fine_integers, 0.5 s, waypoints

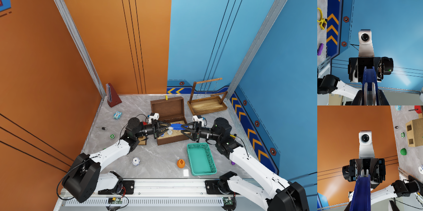R 228 -68 268, 28 95 -12, -18 -7 -98, 41. L 243 8 272, 17 -98 4, 16 7 98, 19. Camera -127 59 879, 65 1 -76, 0 -100 -1
22825,-6798,26769,-16488,3692,-964,4083,24301,811,27207,15082,2643,-21,1877

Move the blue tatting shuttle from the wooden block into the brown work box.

23444,-6811,27874,-16299,3778,-1322,4128,24301,811,27207,15082,2643,-21,0
